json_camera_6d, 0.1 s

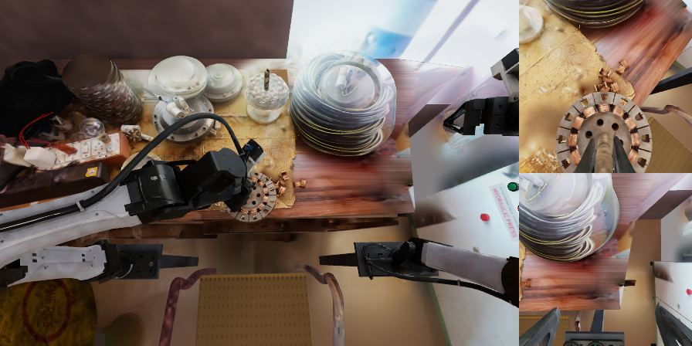R 448 -107 478, -1 -10 99, 100 0 1, 92. L -27 23 557, 51 -6 86, 69 63 -36, 14. Camera 708, 0 -36 -93
{"right": {"position": [0.448, -0.107, 0.478], "rotation": [0.000, -0.995, -0.104, 1.000, -0.001, 0.013], "gripper": 0.092}, "left": {"position": [-0.027, 0.023, 0.557], "rotation": [0.518, -0.773, -0.367, 0.686, 0.632, -0.361], "gripper": 0.014}}

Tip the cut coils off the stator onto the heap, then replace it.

{"right": {"position": [0.448, -0.107, 0.478], "rotation": [0.001, -0.995, -0.104, 1.000, -0.001, 0.013], "gripper": 0.092}, "left": {"position": [-0.115, -0.011, 0.558], "rotation": [0.486, -0.768, -0.417, 0.749, 0.612, -0.254], "gripper": 0.000}}
